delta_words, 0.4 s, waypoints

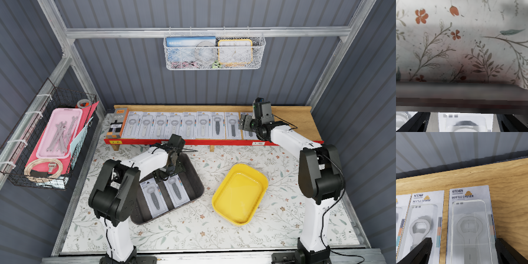R 232 776 670, -11 68 73, 98 20 -4, 76. L -137 871 457, -12 97 21, 89 1 45, 83. Camera 902, -1 78 62, 100 1 0

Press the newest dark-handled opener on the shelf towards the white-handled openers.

R left 10 tipnear 1 ccw 1 close 1 L right 2 down 6 tipnear 1 open 1
